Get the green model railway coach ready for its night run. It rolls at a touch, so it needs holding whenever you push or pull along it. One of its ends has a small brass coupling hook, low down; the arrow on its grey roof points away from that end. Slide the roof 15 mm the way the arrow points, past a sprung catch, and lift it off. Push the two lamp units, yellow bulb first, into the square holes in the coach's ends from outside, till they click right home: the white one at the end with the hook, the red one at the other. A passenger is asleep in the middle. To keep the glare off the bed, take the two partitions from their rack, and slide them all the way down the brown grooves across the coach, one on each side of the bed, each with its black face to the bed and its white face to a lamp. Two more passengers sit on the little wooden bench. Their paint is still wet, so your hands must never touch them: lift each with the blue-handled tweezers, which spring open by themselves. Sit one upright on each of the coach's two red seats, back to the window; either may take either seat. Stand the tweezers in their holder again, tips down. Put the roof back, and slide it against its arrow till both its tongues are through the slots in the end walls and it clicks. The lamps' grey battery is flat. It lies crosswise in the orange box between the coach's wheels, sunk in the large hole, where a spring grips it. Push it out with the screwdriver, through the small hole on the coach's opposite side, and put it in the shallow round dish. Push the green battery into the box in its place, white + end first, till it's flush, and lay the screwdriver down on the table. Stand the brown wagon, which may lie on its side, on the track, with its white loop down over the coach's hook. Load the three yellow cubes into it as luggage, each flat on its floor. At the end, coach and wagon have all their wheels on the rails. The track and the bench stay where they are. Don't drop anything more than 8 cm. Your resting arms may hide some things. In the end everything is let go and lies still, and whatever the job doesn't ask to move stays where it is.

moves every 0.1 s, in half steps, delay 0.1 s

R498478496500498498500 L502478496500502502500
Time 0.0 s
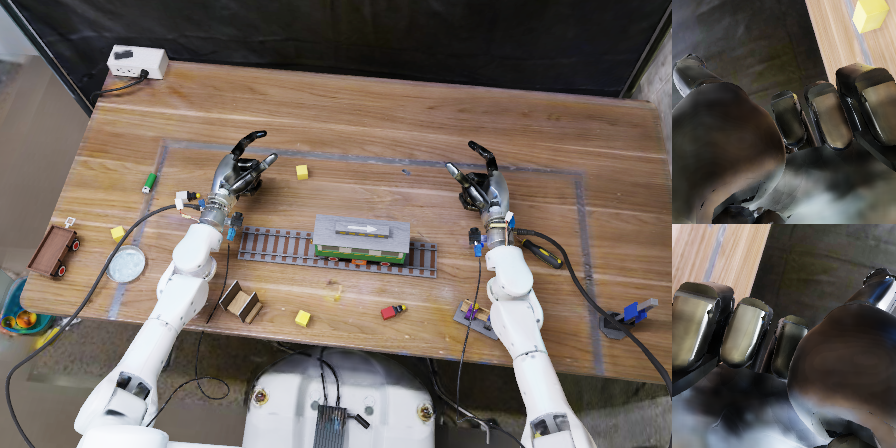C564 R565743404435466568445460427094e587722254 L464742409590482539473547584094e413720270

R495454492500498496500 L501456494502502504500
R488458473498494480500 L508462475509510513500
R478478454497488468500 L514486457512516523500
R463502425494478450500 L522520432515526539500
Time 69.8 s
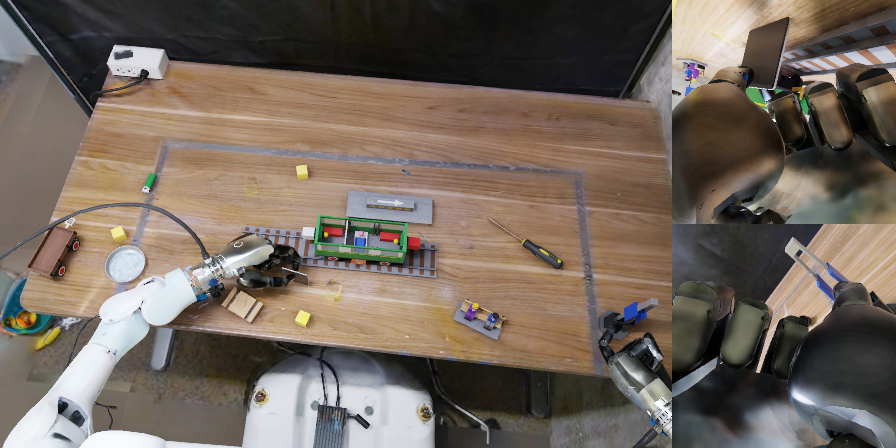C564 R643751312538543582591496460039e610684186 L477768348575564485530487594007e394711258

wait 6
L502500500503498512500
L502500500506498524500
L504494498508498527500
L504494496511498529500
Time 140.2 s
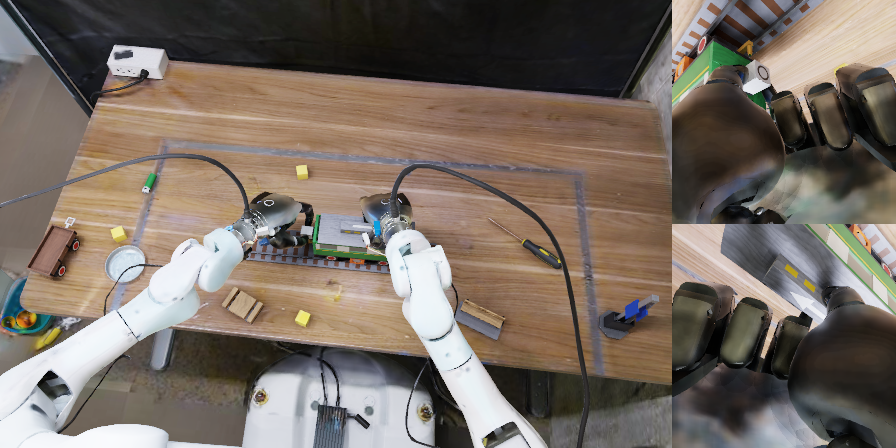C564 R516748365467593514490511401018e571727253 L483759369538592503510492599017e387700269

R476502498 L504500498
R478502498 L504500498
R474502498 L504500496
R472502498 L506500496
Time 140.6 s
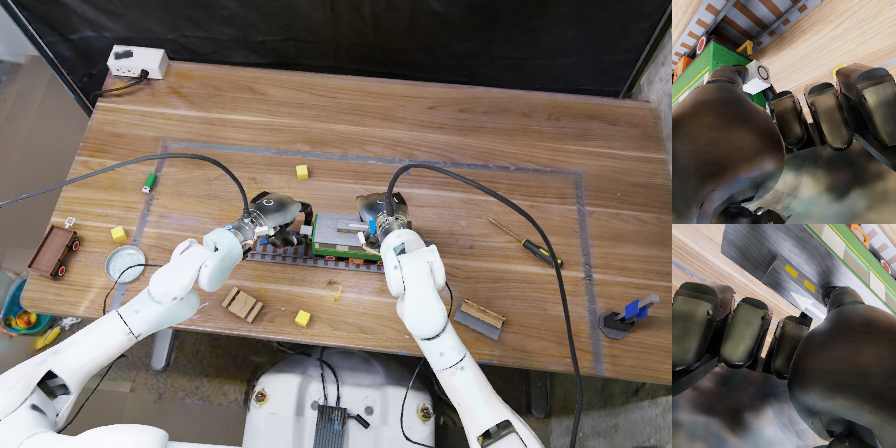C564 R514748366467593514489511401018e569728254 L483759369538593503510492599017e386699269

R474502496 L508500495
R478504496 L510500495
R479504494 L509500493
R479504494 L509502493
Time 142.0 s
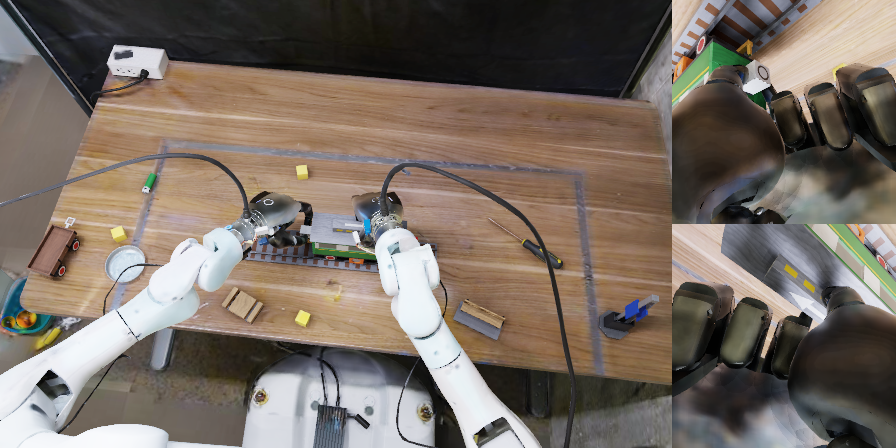C564 R512748366467593514489511401018e568728254 L483759369538592503510492599017e387700269

R490502497 L506500496
R492502495 L506500496
R492502495 L506500496
R492502495 L506500496
R492502495 L506500496
R492502495 L506500496
R492502495 L506500496
R492502495 L506500496
R494500497 L506500496
R498500498 L506500496
R498500498500498500523 L506500496500500500525
R498500498500500500523 L506500496500500500525
R496500498500500500515 L504500498500500500514
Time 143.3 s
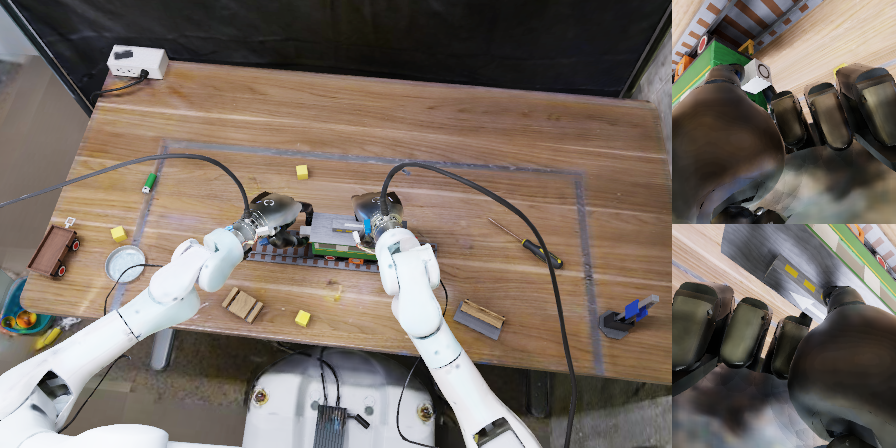C564 R511749366467593513490511401033e568728254 L484759368538592503511493599034e387700269

L496500502
L496500504
L496500502
hold
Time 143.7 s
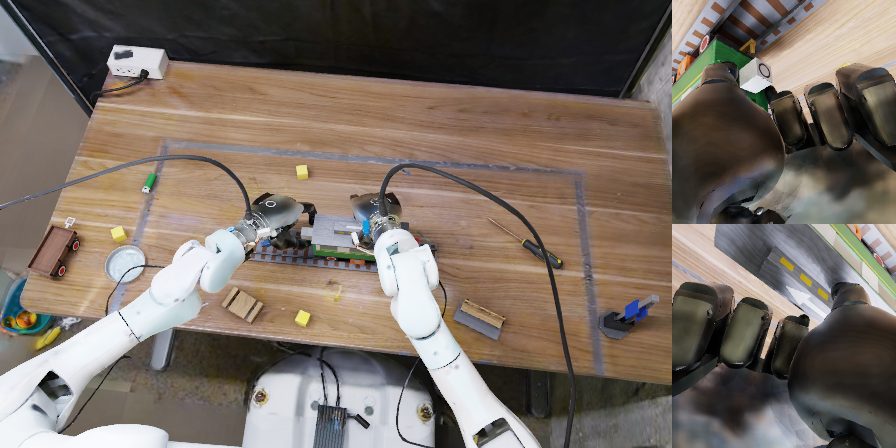C564 R511749366467593514490511401035e568727255 L484759368538592503510493599036e386699268

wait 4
R502472500 L486478503
R502446500 L472458504
R501434506 L467446509
R503440508 L470448507
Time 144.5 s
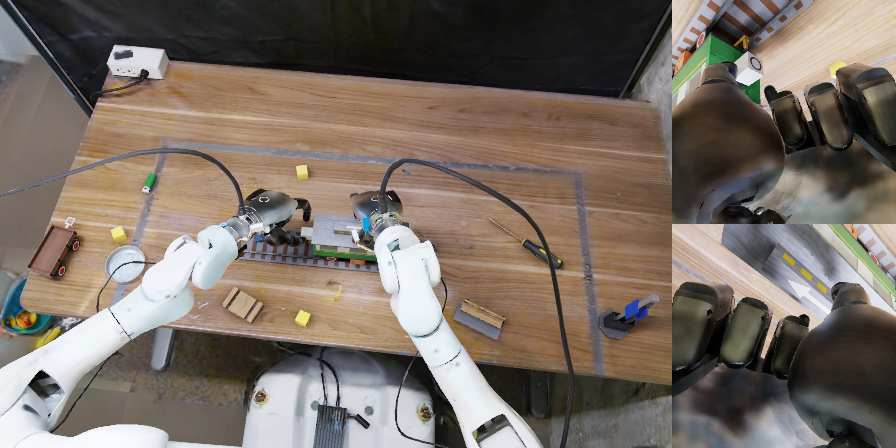C564 R511742365467594512490510401035e568727257 L480753369538592503510493599036e384696268

R521460508500504496500 L482470502
R541474509497508492500 L494488501
R577484511493518487500
R607490513490526481500
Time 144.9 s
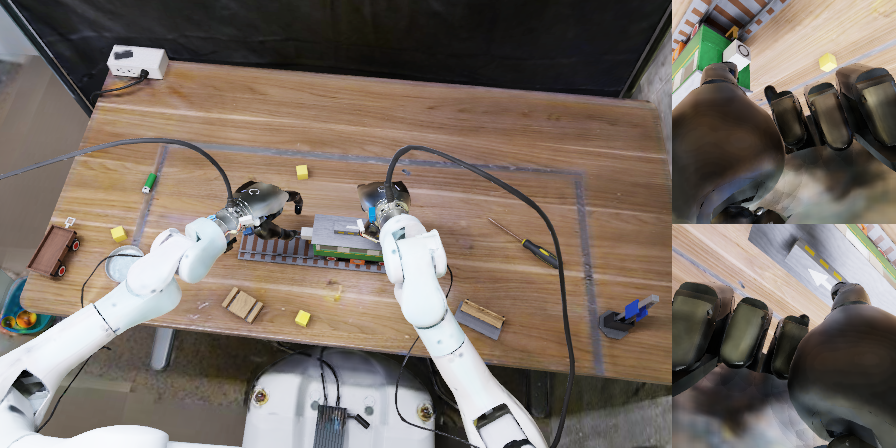C564 R518738365472596511485507401035e563726261 L477749369538593503510492599036e382693268

R630492517488530477500
R634494513484532477500e266498468
R640516496476536482500e286476490
R656530489470542482500e359460522
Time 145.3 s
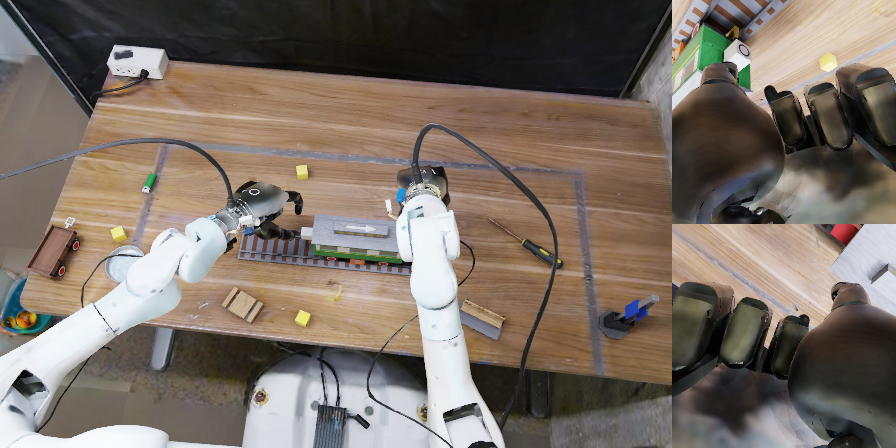C564 R545734369495599509467507406035e547725262 L477749369538592503510492599036e382693268

R638522496477538486500
R627500511485532483500
R628492515491530489500
R624488516500528496500
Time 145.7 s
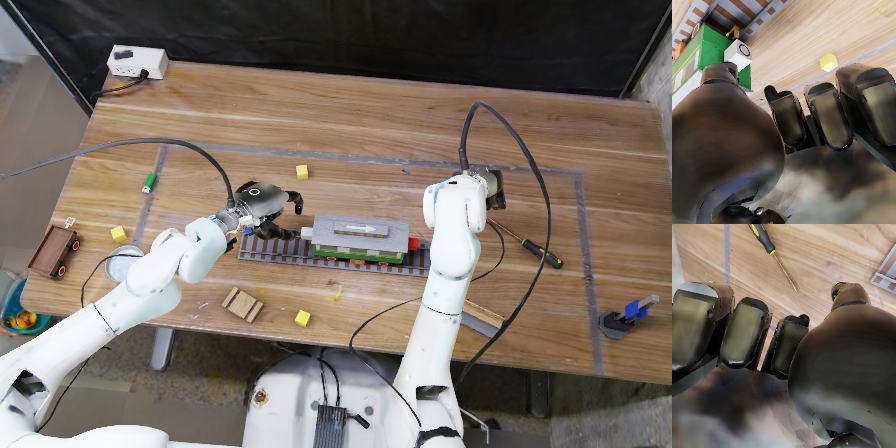C564 R571737369505600495445499416035e535719268 L478749369538592503510492599036e382693268

R601488511506524503500
R581488507511518507500
R573488506509516507500e542502517
R583488505506518505500e548500520
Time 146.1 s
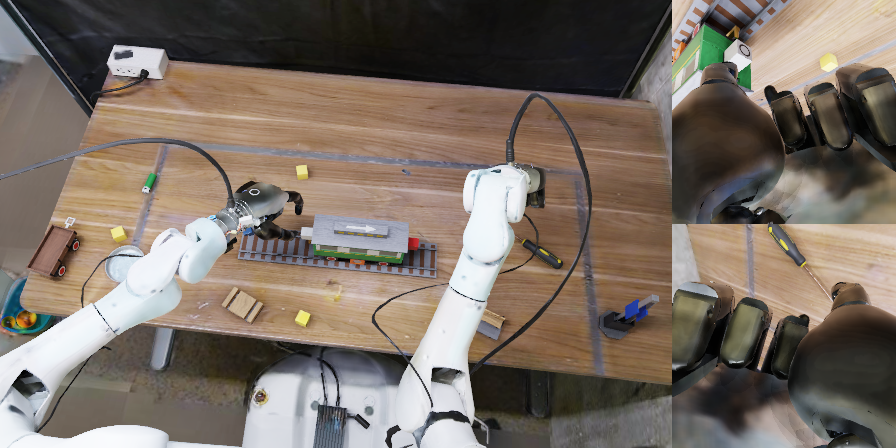C564 R587736371500600499434500425035e540717275 L478749369538592503510492599036e382693268

R595494506491520485500
R595502506475522470500
R575516512467518465500
R561526515467514467500
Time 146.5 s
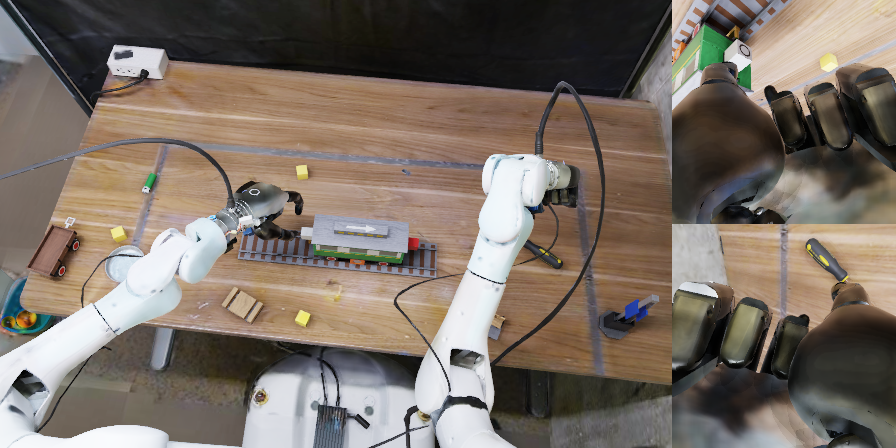C564 R605737370515598485424502435035e547715281 L478749369538592503510492599036e382693268

R541562513478508476507
R527592510487504485507
R512620501491502493505e497508490
R506632496e497510486
